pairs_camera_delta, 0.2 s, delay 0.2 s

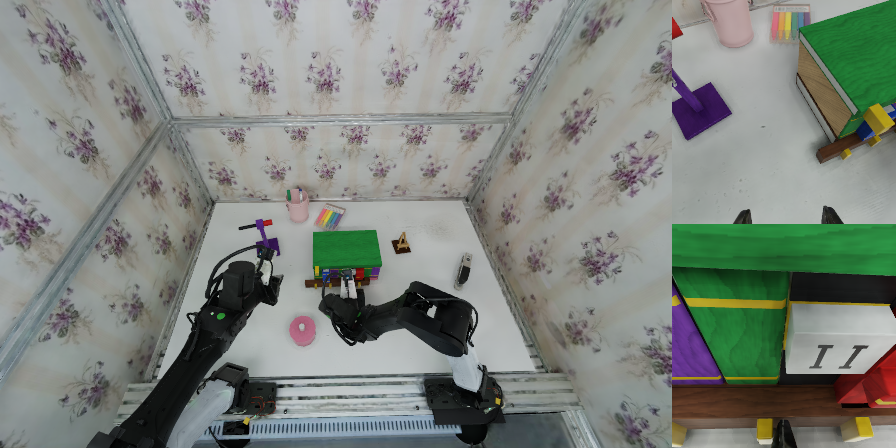R 40 215 940, 2 -38 93, 100 -5 -4, 0. L -177 151 794, 27 -21 94, 94 25 -21, 39. Camera 884, 0 -64 -77

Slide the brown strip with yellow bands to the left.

R: position x=-14 y=+1 z=-1 rotation rx=-0.9 ry=-1.7 rz=+0.8 | L: position x=+0 y=+0 z=+0 rotation rx=+0.0 ry=+0.0 rz=+0.0 grip=+1
